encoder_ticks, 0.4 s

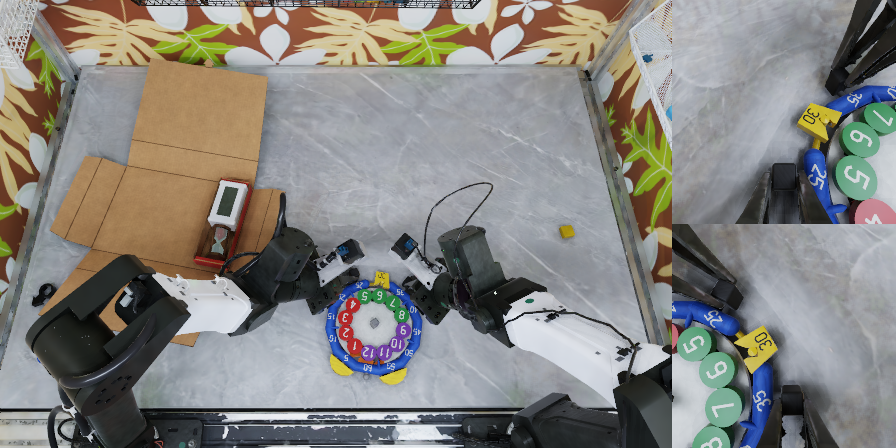R joints 26 78 29 -8 -12 -19, 253 -143 28, 36 42 -83, 75 -66 -1, 15. L joints -43 108 40 28 19 16, 272 -30 20, 30 -74 -60, -93 -37 -1, 15. Camera -4 -2 854, 41 -1 -91, -1 -100 0
2342,2941,2375,1959,1912,1829,15,1556,3275,2502,2372,2261,2229,15

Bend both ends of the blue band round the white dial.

2340,2941,2379,1951,1904,1816,0,1554,3273,2488,2392,2251,2216,0
